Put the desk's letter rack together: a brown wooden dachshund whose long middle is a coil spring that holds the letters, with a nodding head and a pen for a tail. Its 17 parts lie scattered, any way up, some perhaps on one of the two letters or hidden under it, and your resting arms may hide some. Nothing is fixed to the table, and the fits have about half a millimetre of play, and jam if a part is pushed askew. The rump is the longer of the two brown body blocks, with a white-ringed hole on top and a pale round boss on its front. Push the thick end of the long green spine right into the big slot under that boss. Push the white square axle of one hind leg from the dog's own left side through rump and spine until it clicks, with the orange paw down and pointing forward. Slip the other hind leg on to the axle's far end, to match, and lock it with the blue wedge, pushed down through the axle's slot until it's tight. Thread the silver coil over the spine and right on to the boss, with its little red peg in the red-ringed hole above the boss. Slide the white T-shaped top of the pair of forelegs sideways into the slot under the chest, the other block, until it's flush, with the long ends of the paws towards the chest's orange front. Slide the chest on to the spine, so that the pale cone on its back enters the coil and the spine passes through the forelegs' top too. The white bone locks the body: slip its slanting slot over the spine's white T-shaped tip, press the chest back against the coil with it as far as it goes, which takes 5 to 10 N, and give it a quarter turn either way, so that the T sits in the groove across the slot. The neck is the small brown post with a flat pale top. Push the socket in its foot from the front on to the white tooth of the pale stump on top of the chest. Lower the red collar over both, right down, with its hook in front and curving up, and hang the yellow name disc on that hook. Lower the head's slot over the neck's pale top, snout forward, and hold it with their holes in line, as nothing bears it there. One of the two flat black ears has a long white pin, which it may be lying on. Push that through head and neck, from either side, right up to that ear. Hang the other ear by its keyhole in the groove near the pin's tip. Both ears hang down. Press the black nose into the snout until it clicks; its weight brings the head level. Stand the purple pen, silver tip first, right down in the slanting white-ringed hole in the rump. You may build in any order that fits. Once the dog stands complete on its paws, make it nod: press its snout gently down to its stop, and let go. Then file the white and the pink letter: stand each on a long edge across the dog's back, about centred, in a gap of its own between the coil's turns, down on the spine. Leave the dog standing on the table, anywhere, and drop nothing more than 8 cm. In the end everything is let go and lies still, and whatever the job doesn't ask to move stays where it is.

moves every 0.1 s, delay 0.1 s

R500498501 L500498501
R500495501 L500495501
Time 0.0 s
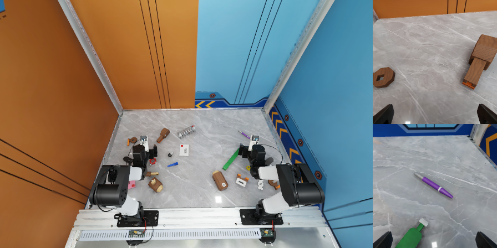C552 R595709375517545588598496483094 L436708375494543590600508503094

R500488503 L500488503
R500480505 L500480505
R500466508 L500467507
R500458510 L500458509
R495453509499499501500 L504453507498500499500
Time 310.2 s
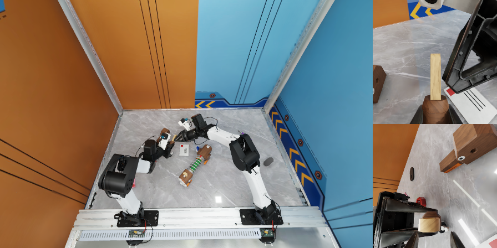C552 R480701379412547494540580544037 L476706377558537573579494440026

R489498505503502501500
R491497505503501501500
R493495506503501501500
R494493506503501501500
R495493505503501501500
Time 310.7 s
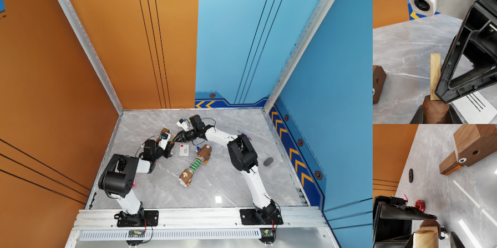C552 R478702379412547494540580544037 L476706377558537573579494440026

R496493504503501501500
R496494504
R496494503
R497495503
R498498501
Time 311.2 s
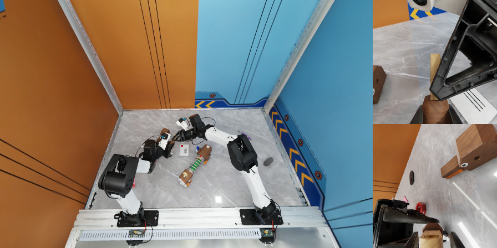C552 R477701380412547496540580545037 L476706377558537573579494440026

R500499501
hold
hold
hold
R501501500500500500464
R500501500500500500464
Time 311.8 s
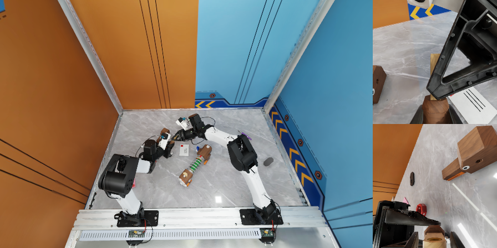C552 R477701380412547496540580546018 L476706377558537573580494440026

R501501500500500500483
R501501500499500500483
R500501500499500500483
R501501500
R500500500
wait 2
L500500500501500500514
L500500500501500500514
L500500500501500500512
hold
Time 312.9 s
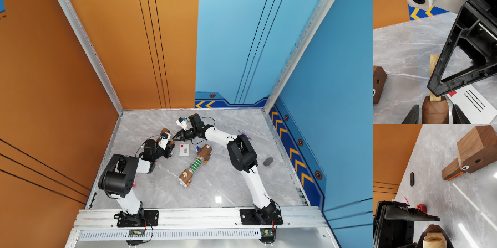C552 R476701381412547496540580545018 L476705377558537573580494440038

hold
L500502499
L498501498
L496501497
L492499493
